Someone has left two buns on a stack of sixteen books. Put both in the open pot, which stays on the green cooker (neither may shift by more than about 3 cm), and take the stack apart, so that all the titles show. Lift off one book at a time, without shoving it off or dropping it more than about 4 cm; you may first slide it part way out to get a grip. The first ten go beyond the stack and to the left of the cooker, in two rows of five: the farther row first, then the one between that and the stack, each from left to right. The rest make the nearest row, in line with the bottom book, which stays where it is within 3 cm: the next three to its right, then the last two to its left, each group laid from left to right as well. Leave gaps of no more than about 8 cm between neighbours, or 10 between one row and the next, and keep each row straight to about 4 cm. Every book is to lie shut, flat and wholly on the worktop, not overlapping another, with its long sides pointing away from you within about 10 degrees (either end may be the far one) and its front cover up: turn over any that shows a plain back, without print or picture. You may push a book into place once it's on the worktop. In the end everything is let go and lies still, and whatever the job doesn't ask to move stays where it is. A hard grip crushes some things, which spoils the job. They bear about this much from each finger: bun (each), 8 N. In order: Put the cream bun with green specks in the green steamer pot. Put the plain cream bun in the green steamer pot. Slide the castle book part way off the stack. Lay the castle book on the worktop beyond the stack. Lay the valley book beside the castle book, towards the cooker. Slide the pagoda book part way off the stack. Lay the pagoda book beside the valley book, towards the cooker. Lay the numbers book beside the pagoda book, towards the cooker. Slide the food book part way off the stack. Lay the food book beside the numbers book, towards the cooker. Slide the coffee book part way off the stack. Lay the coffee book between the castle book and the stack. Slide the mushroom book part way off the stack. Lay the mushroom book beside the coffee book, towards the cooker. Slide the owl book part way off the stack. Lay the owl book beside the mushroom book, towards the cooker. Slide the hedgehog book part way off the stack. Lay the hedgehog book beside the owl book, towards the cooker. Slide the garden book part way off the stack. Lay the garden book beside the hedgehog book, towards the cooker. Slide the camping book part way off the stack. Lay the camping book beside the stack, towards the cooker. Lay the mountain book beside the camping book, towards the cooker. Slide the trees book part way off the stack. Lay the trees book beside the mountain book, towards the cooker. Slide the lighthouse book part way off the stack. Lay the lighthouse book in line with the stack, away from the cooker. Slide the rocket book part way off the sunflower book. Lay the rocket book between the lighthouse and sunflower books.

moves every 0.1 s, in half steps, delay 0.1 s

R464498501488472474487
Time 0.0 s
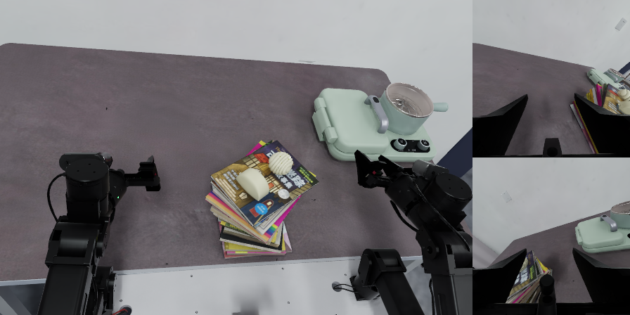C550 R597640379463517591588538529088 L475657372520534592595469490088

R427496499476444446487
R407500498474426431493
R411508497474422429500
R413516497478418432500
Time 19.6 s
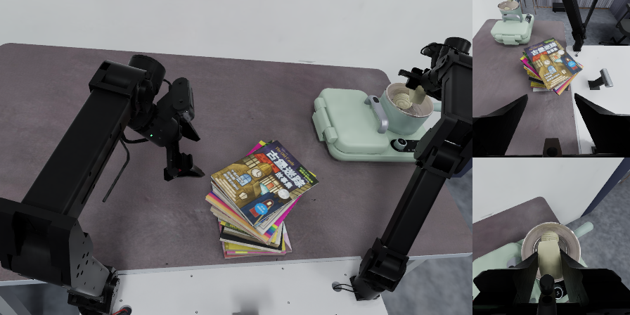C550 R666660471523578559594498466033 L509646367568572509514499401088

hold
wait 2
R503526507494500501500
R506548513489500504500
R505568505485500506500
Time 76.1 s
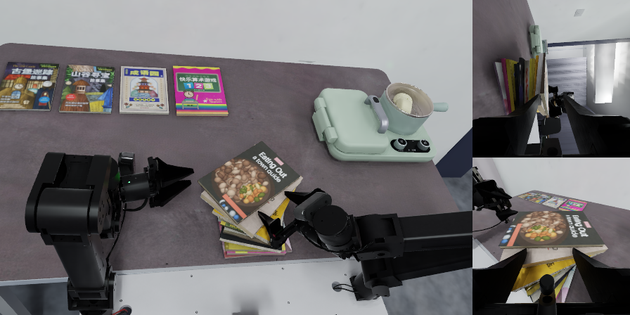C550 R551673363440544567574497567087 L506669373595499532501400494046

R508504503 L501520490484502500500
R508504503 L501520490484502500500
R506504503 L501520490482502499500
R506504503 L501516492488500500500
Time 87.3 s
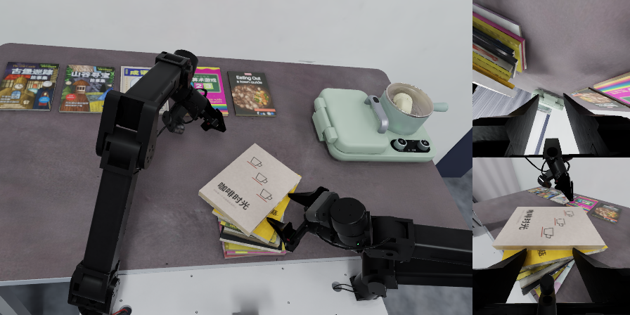C550 R556677363432546557563497578087 L522683426570571506460532586046

R478490515501514506500 L468482348382478452500
R478490513501516506500 L476484351381478454500
R491494507501512504500 L491490371394480462500
R502498500501506504500 L497492394409482470500
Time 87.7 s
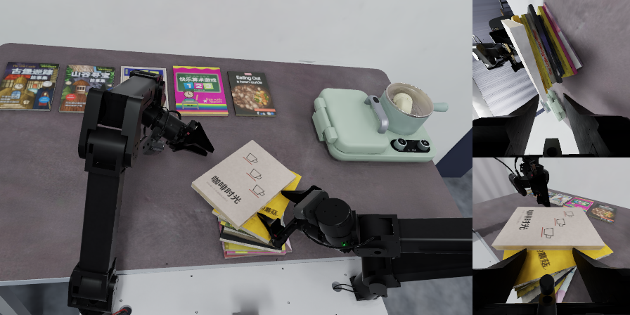C550 R551677365436546562568496573087 L515682400589542480469585543046

R509504497501504504500 L501490437440488483500
R509510495 L500486472463492492500
R507508497 L500488486474496496500
R504506499 L498490486474496498500
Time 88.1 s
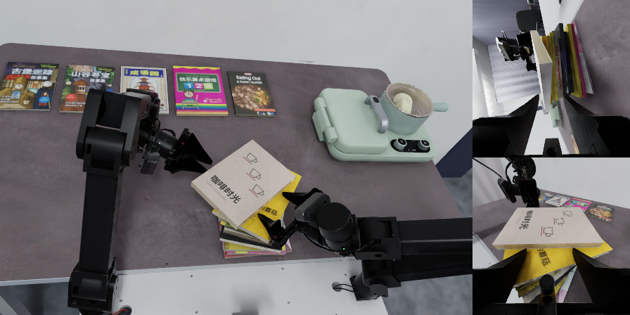C550 R551677364436543564570497571087 L516681388594525476479596516046

R502506500 L498490486472496498500
R502508500 L500492488472496498500
R502506500 L499494490478496499500
R504506499 L499494492486498500500
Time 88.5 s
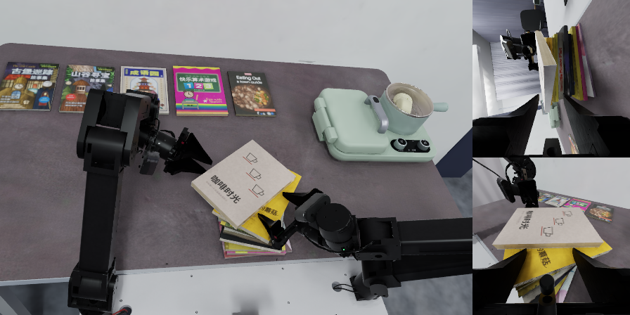C550 R551677364436543564570497571087 L516681387594522475480597510046

R504506499 L499496494490498501500
R502506498 L499498496494500501500
R502506500
R502506500
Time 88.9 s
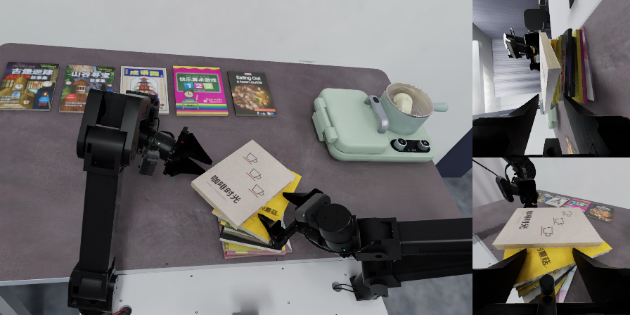C550 R552677364436543564570498571087 L516680386594521475480598505046

R502506500
R502506500
R502506500 L521500495
R502506500 L540500488501500504500
R502504500 L555500484
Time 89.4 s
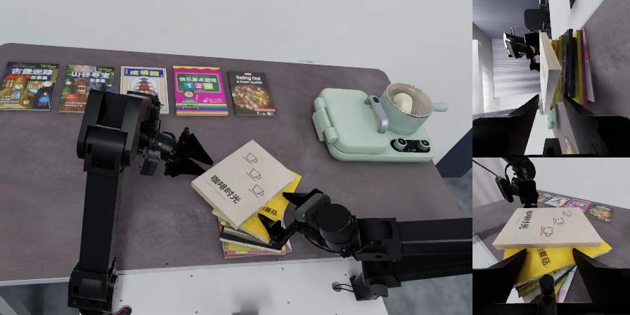C550 R552677364436543564570498571087 L517680385594522475479598505046

R502504500 L557500486501498504500
R502504500 L533484497500498500460
R502504500 L509464505499498494460
L495456505496498489469
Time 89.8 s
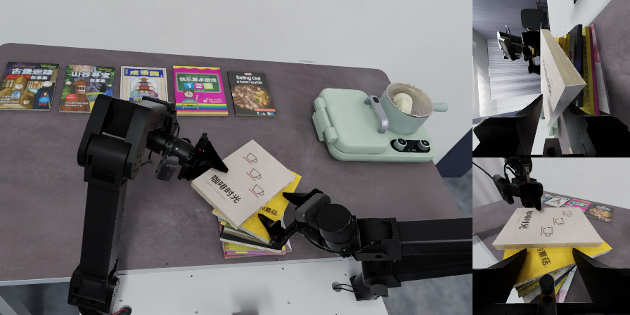C550 R552677364436543564570498571087 L525678382594523475478597506025

L494458501497500491482
R507490493 L482442497497500491482
R514478486 L470426498499500494483
R510462489 L429446516502484498484
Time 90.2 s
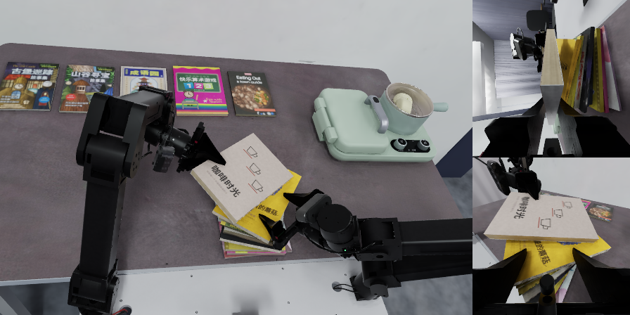C550 R552677364437543564570498571087 L524672383594520474480598505017

R502444498 L397470537508470501484
R509440520507486481500 L376490548513464506484
R521448537511468455500 L374496544513464508490
R531462537510454443500 L377500536511468510490
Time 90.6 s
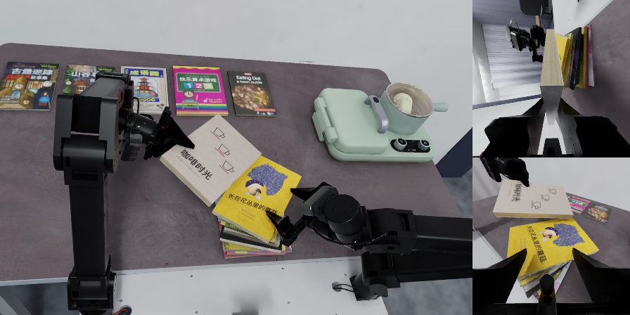C550 R556671365440551561567491573087 L502667389596526491474596505017

R532468527509444443500 L377502538510468512490
R536472519501442450500 L375504536508470513490
R538472518496440457500 L375508536508472515490
R539474512492440471500 L374510532508474515490
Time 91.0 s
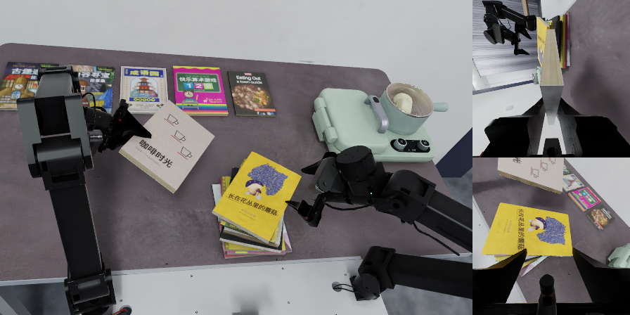C550 R564667372448573544537473589087 L476670396592537512462593503017

R539474510489442480500 L374510530508474515490
R538474506485444492500 L373512528508476515490
R536476505482448501500 L373512526508476515490
R536474505481454517500 L371512523508476513490
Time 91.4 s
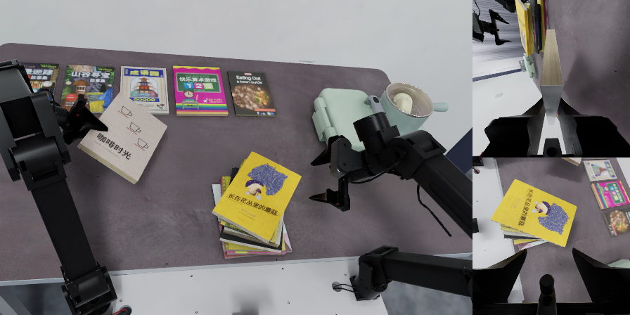C550 R573665375450584521510482598087 L454673400584547525451587499017

R534472505482458528500 L371512521508476513490
R526472504487468530500 L372512517510476512490
R519474505493476531500 L372510515510476512490
R508478503501484520500 L371510513515476510490
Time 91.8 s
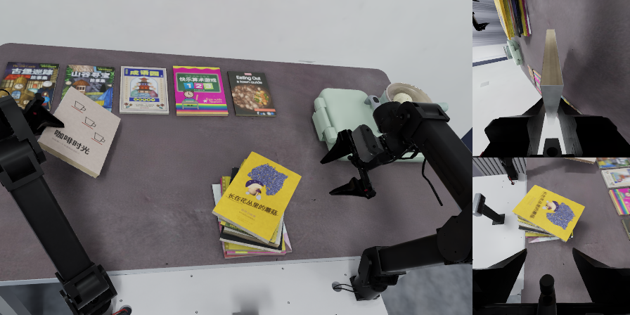C550 R582662377437577493491501600087 L424678403572556541441581493017

R498484502506490511500 L369510511515474510490
R493486503509494505500 L392506508515478506490
R495490505509496505500 L412502507516482504490
R495490507507496505500 L456496510512490500490
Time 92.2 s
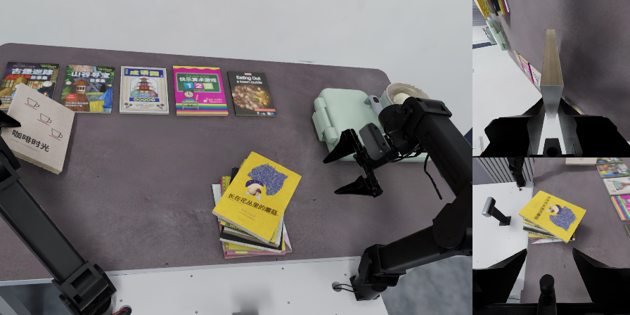C550 R584661377433574489487502599087 L402682403561559553436576489017

R495490507508496503500 L488488510510496498490
R495492505506498503500 L504484515511498496490
R498496502 L506482515511498496490
L504482515511498496490
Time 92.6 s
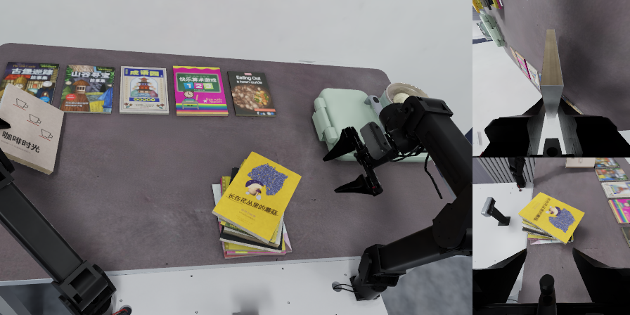C550 R583660377432573490485499599087 L396684403558559556435575487017

L504482513509498497490
L504484511509500497490
L501490506
L499492504
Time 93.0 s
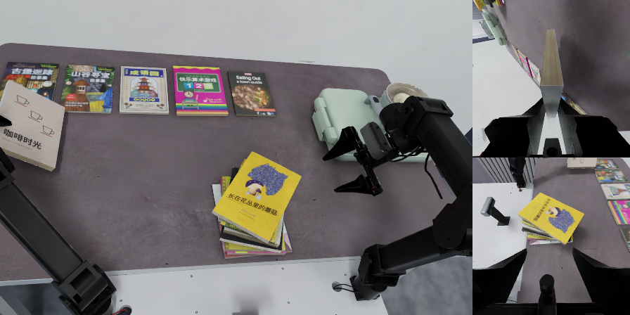C550 R583660377432573491485498599087 L396682404559556558437577489017

hold
hold
hold
hold
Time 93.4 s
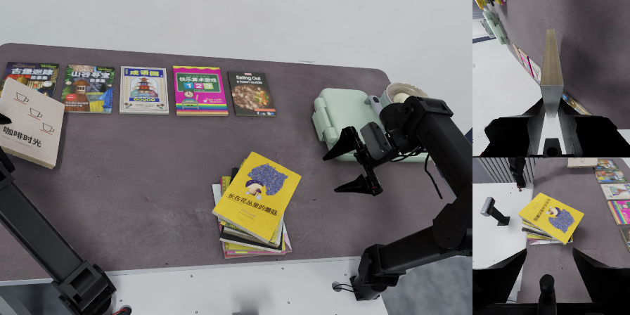C550 R583660377432573491485498599087 L396681405559555559437577490017

hold
hold
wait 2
L504514501
L508528501
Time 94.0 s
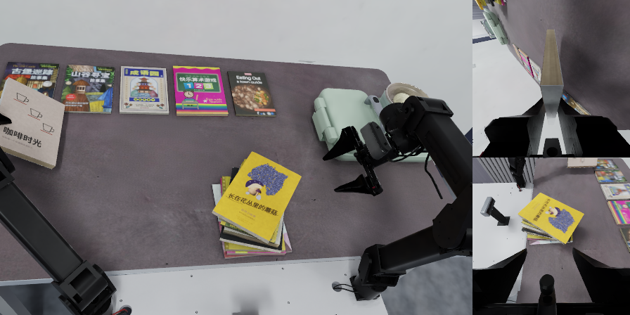C550 R583660377432573491485498599087 L397682405559555559437577490017

L510538501
L510534503
R486514488503514509500 L502532502499500506540
R473528476504528517500 L492534501499500506540
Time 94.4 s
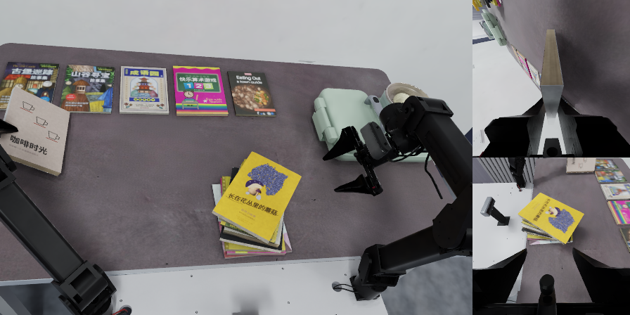C550 R583660377431572492486498599087 L398689405560554559438578491020

R465532475503536521500 L486542498497500508540
R463532478503538523500 L485554494495500507540
R462530480502540525500 L485560492495500507530
R464530481500542524500 L485560492493502509515
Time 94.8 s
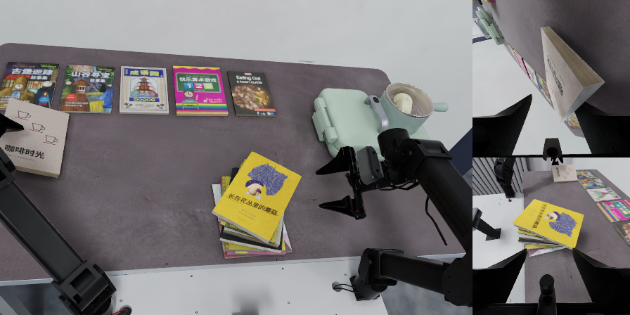C550 R577667370423563509507494600087 L397694405558554561437577492078

R464528483500542524500 L473542490493502509500
R468530485500544524500 L461528488493502507500
R469528489502546525500 L454516485493502507500
R471526492502548525500 L456516481491502505500
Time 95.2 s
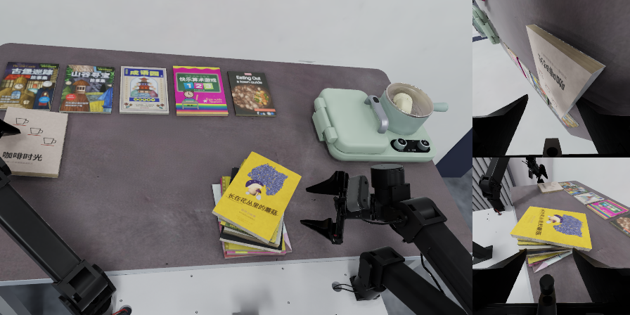C550 R570674362418551527528494596087 L391699405557554562436576492087

R485510506499536518500 L470504481490502513500
R499496520499526510500 L478492483487502518500
R501490518501514506500 L543490486480516513500
R501492510504506503500 L605492487471530502500
